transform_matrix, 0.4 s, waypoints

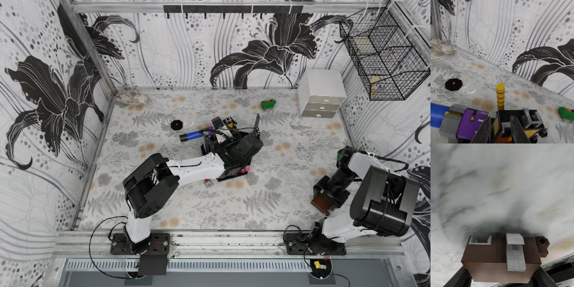R 146 -362 30, -24 13 -96, -74 -66 10, 60. L 375 28 192, 93 31 -21, 36 -89 27, 19. Camera -125 39 903, 52 1 -86, 0 -100 -1
right matrix: 0.625 -0.741 -0.244 0.146 -0.736 -0.664 0.131 -0.362 -0.259 0.098 -0.961 0.030; gripper: 0.060
left matrix: 0.102 0.357 0.929 0.375 0.329 -0.893 0.307 0.028 0.939 0.274 -0.209 0.192; gripper: 0.019

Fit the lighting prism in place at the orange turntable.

right matrix: 0.620 -0.749 -0.234 0.147 -0.742 -0.657 0.136 -0.362 -0.255 0.089 -0.963 0.046; gripper: 0.019
left matrix: 0.112 0.357 0.927 0.376 0.321 -0.896 0.306 0.028 0.940 0.263 -0.215 0.192; gripper: 0.020
